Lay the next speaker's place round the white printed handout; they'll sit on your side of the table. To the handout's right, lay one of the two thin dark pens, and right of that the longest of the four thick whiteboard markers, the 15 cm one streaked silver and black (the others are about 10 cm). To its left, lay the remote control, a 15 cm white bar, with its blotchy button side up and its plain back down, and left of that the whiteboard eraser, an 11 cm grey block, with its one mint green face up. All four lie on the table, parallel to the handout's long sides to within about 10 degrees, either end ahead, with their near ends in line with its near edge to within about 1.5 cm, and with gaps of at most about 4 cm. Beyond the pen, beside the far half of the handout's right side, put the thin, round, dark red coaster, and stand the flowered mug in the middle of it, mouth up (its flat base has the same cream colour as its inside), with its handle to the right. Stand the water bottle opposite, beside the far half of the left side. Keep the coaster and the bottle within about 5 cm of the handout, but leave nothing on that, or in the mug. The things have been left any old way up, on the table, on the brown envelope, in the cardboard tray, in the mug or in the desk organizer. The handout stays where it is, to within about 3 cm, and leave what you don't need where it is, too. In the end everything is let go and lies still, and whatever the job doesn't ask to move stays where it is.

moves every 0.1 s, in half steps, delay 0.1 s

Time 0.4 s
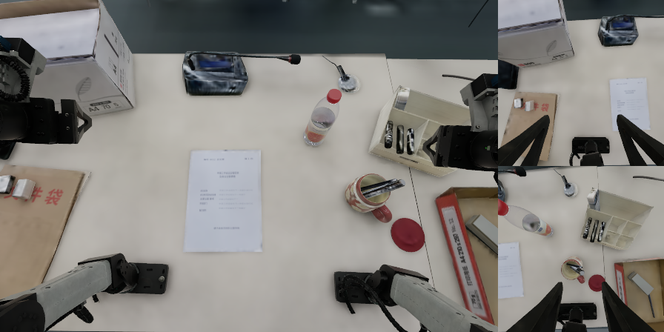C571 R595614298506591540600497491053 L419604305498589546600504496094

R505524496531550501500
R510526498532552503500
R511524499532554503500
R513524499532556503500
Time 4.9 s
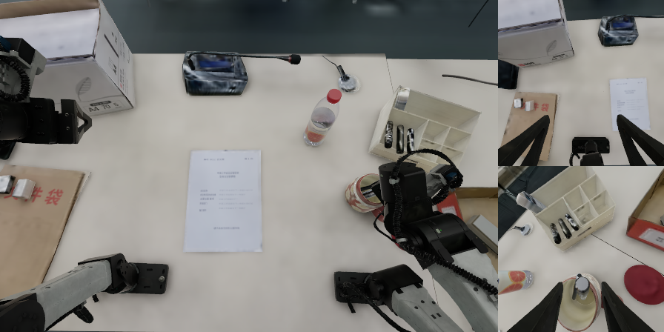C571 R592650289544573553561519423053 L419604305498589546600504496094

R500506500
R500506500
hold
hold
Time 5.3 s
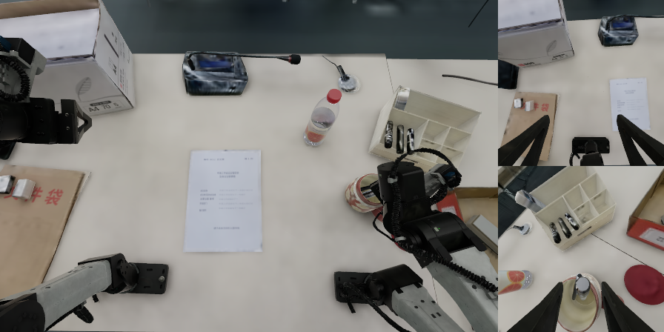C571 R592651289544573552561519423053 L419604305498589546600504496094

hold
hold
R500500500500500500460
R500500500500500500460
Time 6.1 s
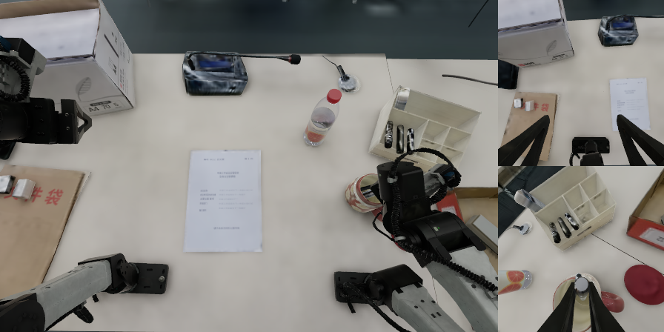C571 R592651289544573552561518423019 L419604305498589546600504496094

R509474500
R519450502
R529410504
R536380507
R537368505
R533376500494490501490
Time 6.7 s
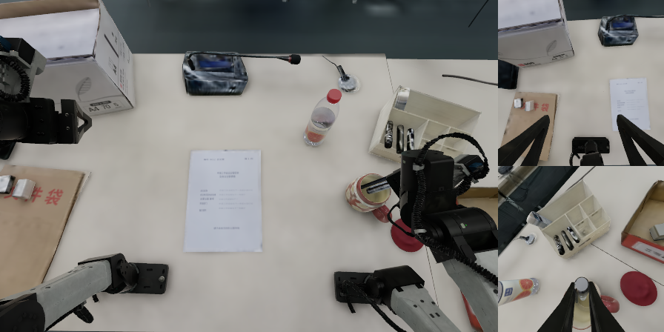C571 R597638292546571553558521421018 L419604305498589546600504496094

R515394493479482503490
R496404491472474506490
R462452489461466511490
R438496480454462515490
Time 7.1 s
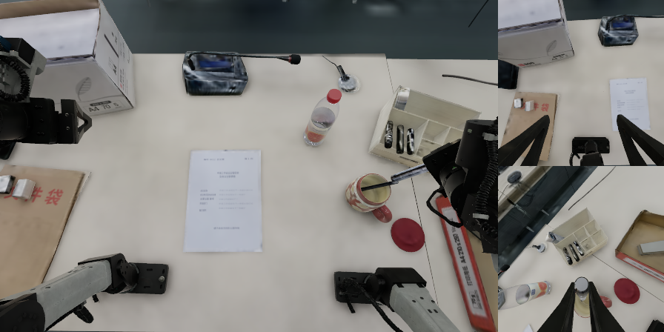C571 R602618294545572553561518423018 L419604305498589546600504496094

R421540473449462515490
R411550471454464515490
R414550472459468517490
R418546474464472517490
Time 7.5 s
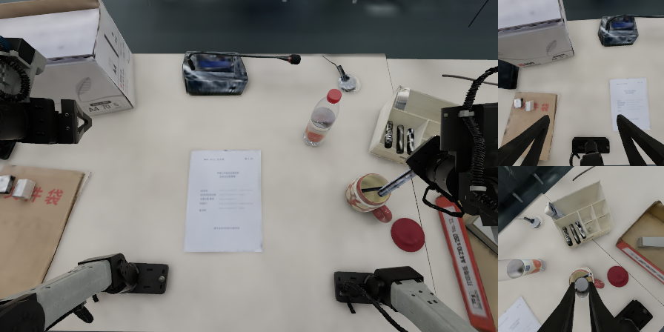C571 R592623293534585540573504432018 L419604305498589546600504496094

R421546477465476519490
R421546477465476519490
R420548475465478519490
R420548475465478519490
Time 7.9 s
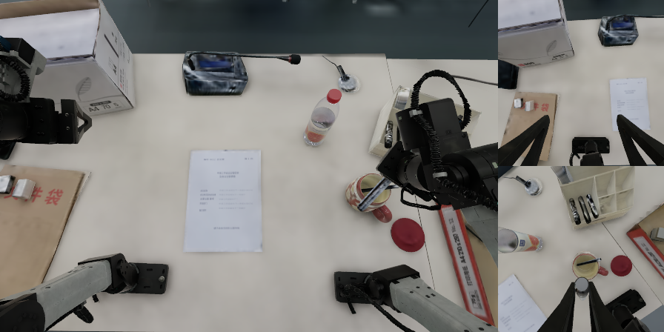C571 R581631292524592530582497443018 L419604305498589546600504496094

R419550474462478518490
R420552471462478518490
R422552470459478517490
R421550468459478517490
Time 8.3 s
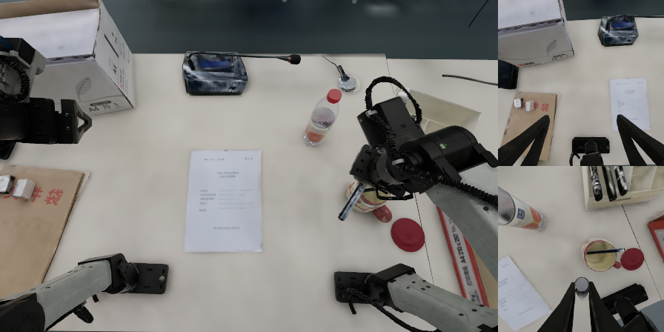C571 R569639292517597517589493454018 L419604305498589546600504496094

R421550468459476517490
R419548469459476517490
R419544474460474519490
R417542477463474520490
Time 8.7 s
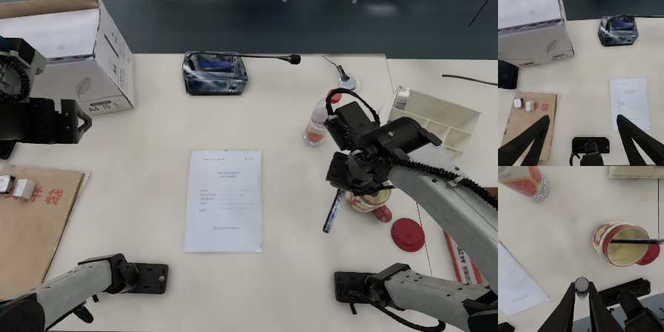C571 R559649289512599500593489466018 L419604305498589546600504496094

R412536481464474521490
R410534482464474521490
R411534484464474521490
R412536481464474521490
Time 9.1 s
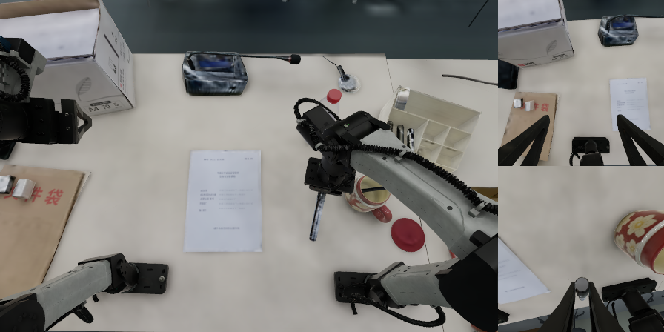C571 R548658289509598485597488480018 L419604305498589546600504496094

R413536479461474520490
R414536476459474521490
R420538475463476520490
R435536473464480517490
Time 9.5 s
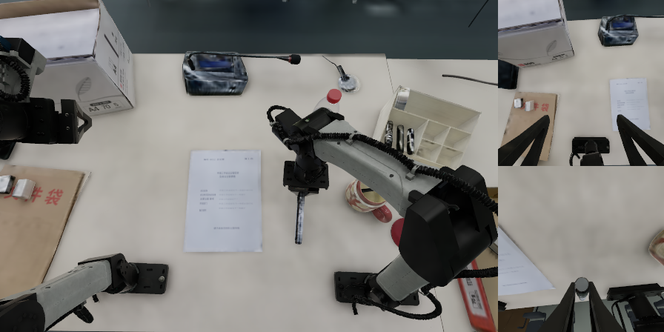C571 R537667289507595471599491494018 L419604305498589546600504496094

R448526473469486514490
R463522477477492513490
R473518480481496511490
R479516479485496509490
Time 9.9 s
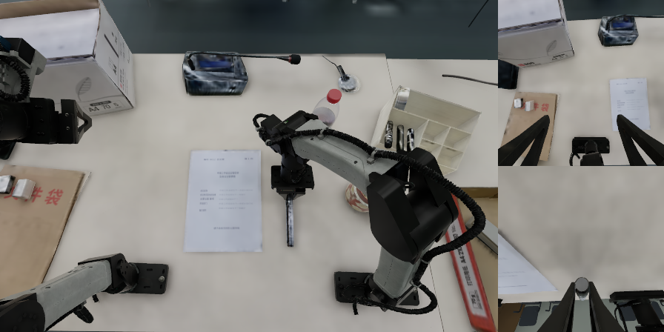C571 R531674288506593463600495502018 L419604305498589546600504496094

R483518477484498508490
R486516475483498506490
R489516472482498504490
R493518470482498504490
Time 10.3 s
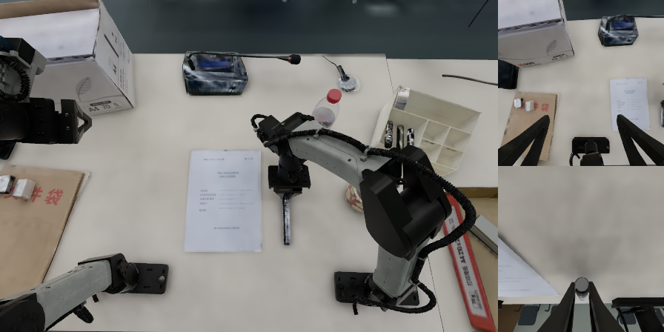C571 R529677289504593463600497503018 L419604305498589546600504496094

R495520471484500503490
R496524473486500502490
R495522476486500502490
R495520480487498501490
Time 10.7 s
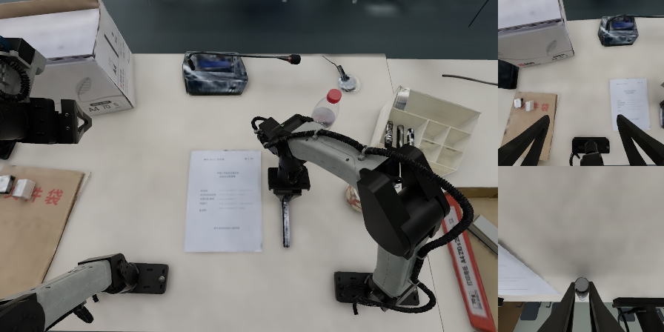C571 R529678288503592461600498503018 L419604305498589546600504496094

R496518482489498501490
R497516484489498501490
R497516484489498501490
R497516484489498501490
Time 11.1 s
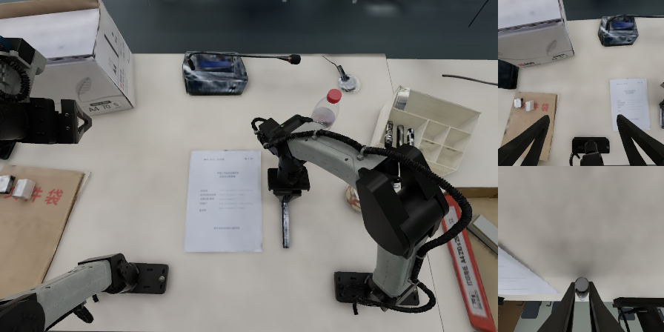C571 R528678287502592460600499503018 L419604305498589546600504496094

R498514486491498500490
R499508489
R498506492
R500506491
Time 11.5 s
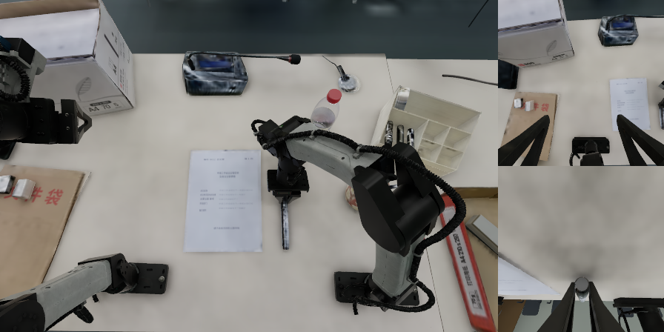C571 R528679286502591458600499503019 L419604305498589546600504496094

R501506493
R501506493
R501506493
R501506493
R501506493
R501506493
R501506493
R501506493
R501506493497500499526
R501506493497500499526
R501504493497500499521
R507498490
R507498490
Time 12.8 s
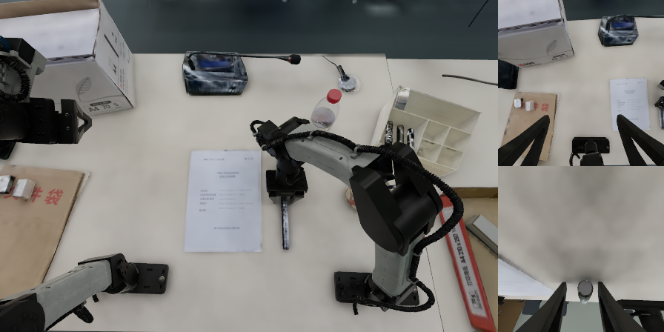C571 R527680286501591458600501504043 L419604305498589546600504496094

R507498490
R508476494
R511452495499500498500
R518414492500504496500
R527376487502508495500
R544364491508520490500
R558364497516532486500
R572390498518544481500
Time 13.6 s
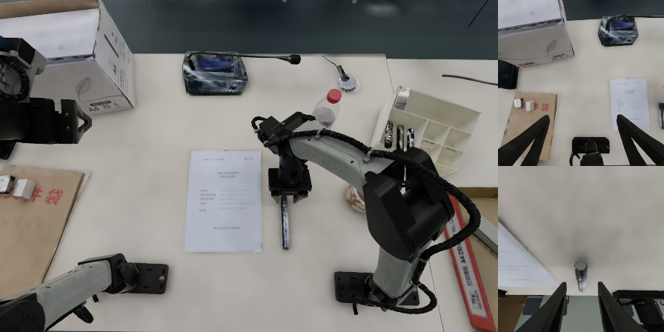C571 R529672286502591460600499502043 L419604305498589546600504496094

R582418497515550475500
R590438494513554472500
R587446493515554471500
R586444495519556474500
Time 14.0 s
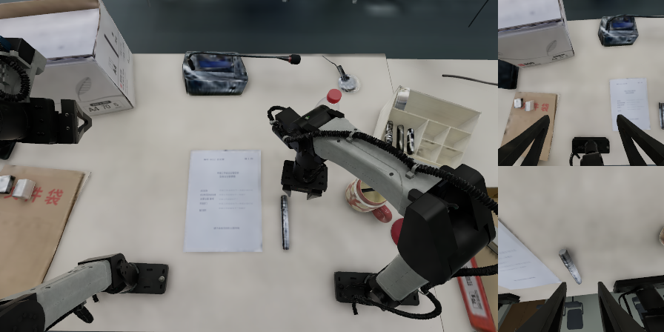C571 R537664286503595468598491482043 L419604305498589546600504496094

R585442498521556475500
R584442501521556475500
R582446501523556474500
R583448499523554474500
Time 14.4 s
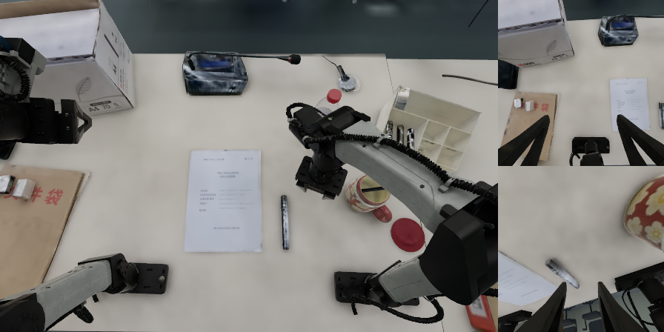C571 R546660287506597475589483458043 L419604305498589546600504496094

R586448495523556474500
R587446497523556474500
R587446497523556474500
R586448495522556472500
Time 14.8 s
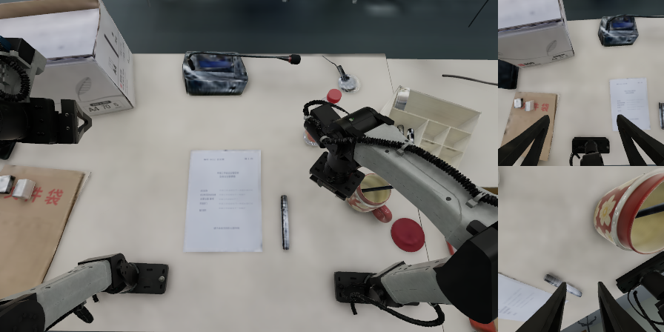C571 R555657288512598483575480437043 L419604305498589546600504496094

R589448492522556472500
R590448489520556473500
R591448486520554473500
R590448485522554472500
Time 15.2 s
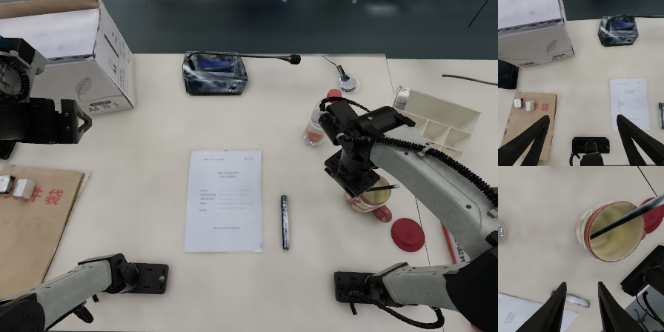C571 R564654290519598489556480419043 L419604305498589546600504496094

R591448482522554472500
R591446482522554472500
R590446485522556472500
R570452481516542477500
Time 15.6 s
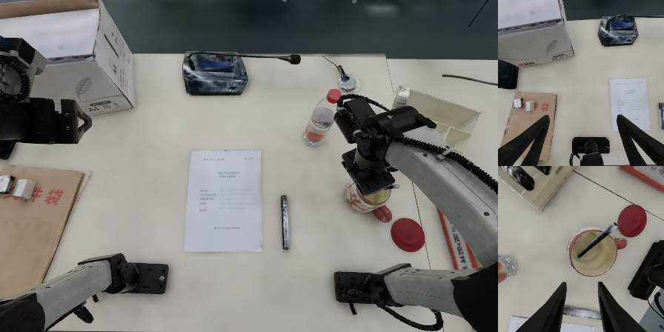C571 R573652291527596493534484407043 L419604305498589546600504496094

R565454479514538478500
R562452478515536480500
R565452479515536480500
R553452477512528483500
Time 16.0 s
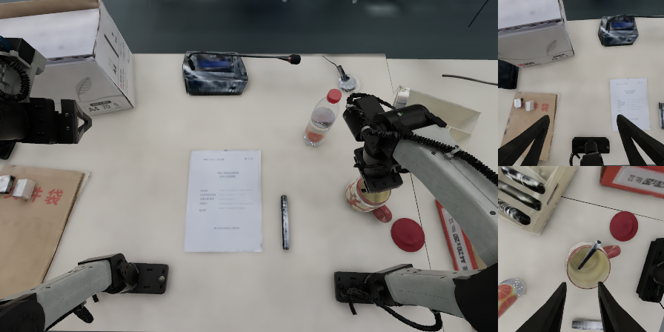C571 R579651292533594494517488402043 L419604305498589546600504496094

R549454477510524484500
R544454477511522486500
R547454478511524486500
R546452476511524486500
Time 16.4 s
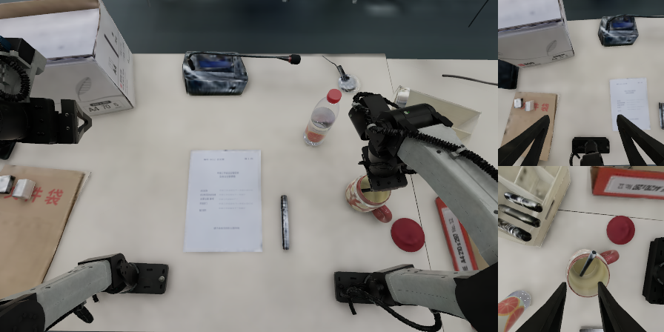C571 R582650292537593494508491401043 L419604305498589546600504496094

R546452476511524486500
R544452477511522486500
R538454478510518489500
R532454479507514490500
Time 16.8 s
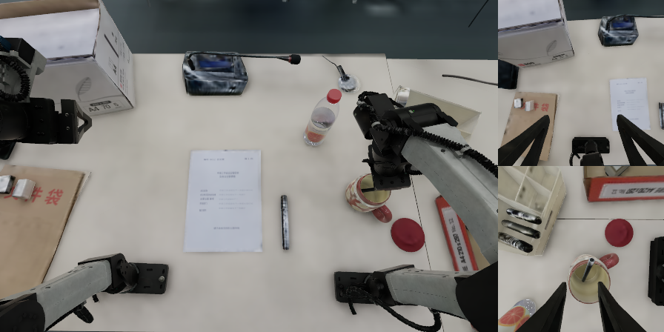C571 R585649292540592494500493400043 L419604305498589546600504496094

R527456477507510492500
R527456477506510493500
R527456477506510493500
R525456477506508493500
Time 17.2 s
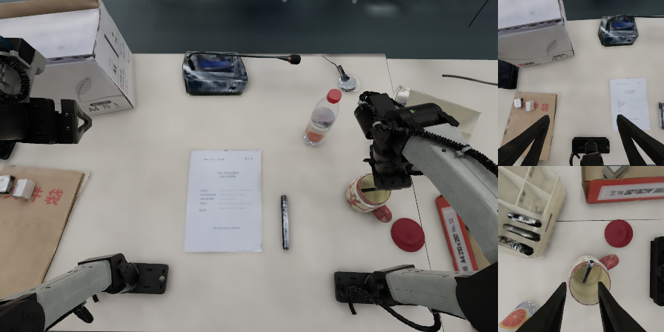C571 R586649292540591494499494400043 L419604305498589546600504496094

R522460481504506494500
R514472487502504495500
R507486492
R502498495
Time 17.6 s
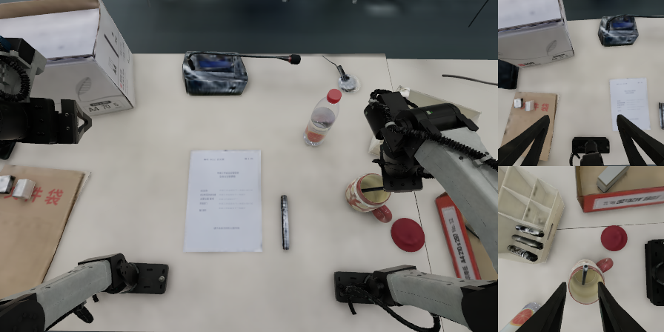C571 R589644290543590495495497400043 L419604305498589546600504496094

hold
hold
hold
hold
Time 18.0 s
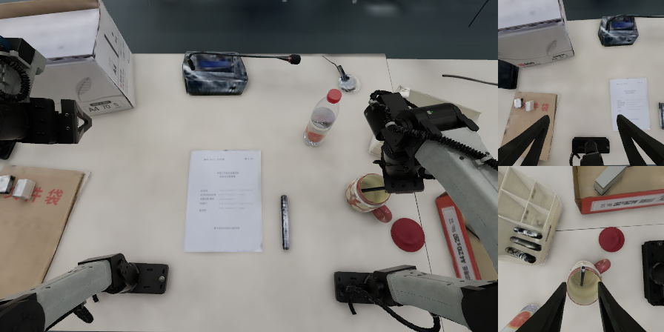C571 R589643289543590494495496400043 L419604305498589546600504496094

R497502503
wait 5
R503516501503502501492
R506532499505502502492
R508546498505502502500
R509550496
R505542502506502504500
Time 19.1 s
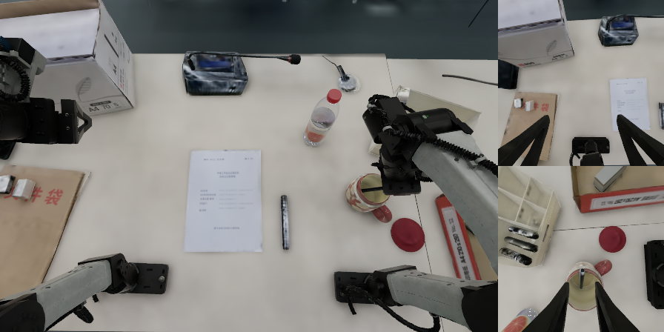C571 R590647288543590494494496400036 L419604305498589546600504496094

R504534505508502503500
R504530505506500504500
R503528501
R501528502
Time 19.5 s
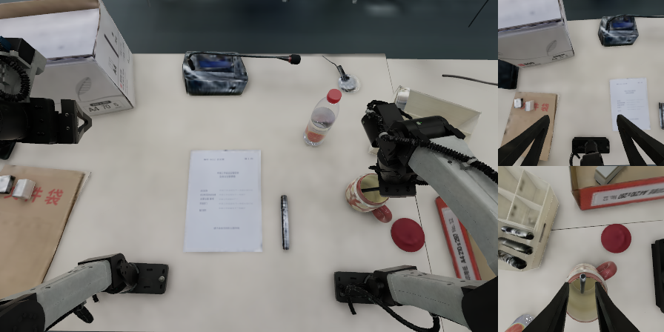C571 R590652289543590495493498400036 L419604305498589546600504496094

R500528500
R499528498
R501524497
R501520497
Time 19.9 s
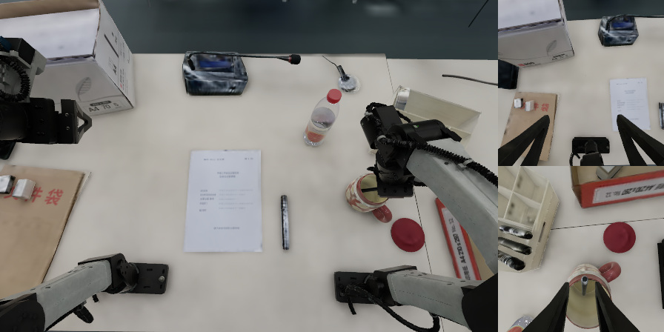C571 R590654289543590496492499400036 L419604305498589546600504496094

R500516496
R502516495
R501516493
R501514493
